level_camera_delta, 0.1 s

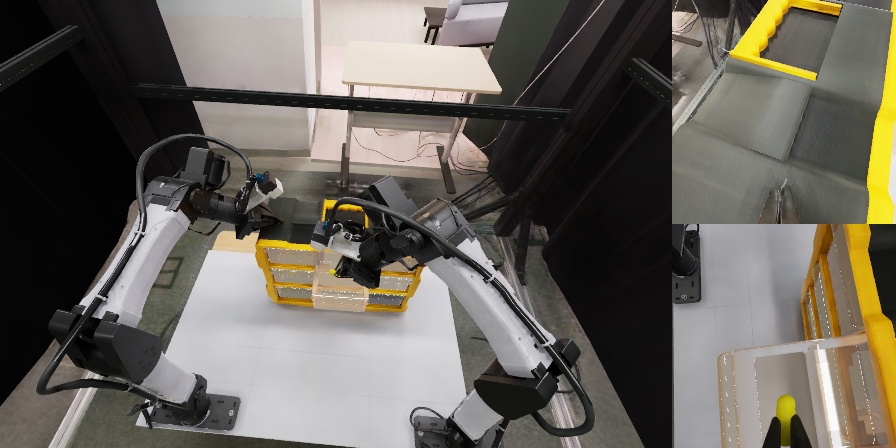R 20 528 309, -58 81 12, 20 0 98, 4. L -122 532 444, 79 57 23, 27 1 -96, 0. Camera 859, 2 77 63, 100 -2 0

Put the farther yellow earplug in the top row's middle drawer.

R499512501499498494496 L498510505498499503500
